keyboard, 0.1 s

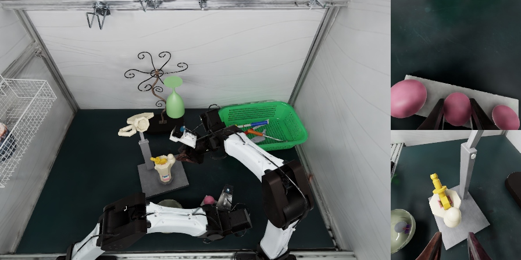R -56 693 474, -78 62 8, 13 3 99, 35. L 106 849 324, 22 76 61, 95 -1 -32, 35. Camera 878, 0 76 65, 100 0 0

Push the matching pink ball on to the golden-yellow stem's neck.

R> x1 L> a1 r2 x35
